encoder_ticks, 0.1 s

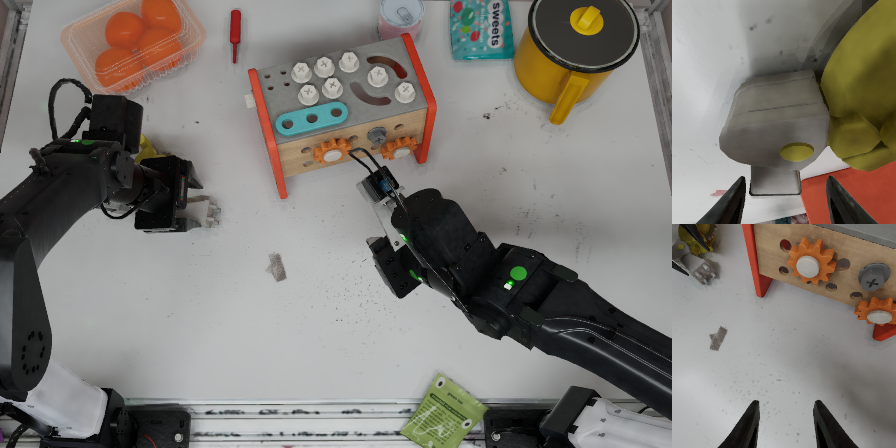R joints 48 73 49 -27 7 7, 248 -62 149, 50 40 -77, 62 -79 -1, 38. L joints -3 101 59 -38 23 -92, 332 219 43, 13 -40 -91, 99 -3 16, 56. Camera 12 10 876, 33 -1 -94, 0 -100 1
2595,2877,2610,1746,2129,2132,38,2013,3197,2721,1621,2311,1003,56

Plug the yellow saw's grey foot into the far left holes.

2595,2877,2610,1746,2129,2132,38,2007,3216,2713,1629,2288,996,56
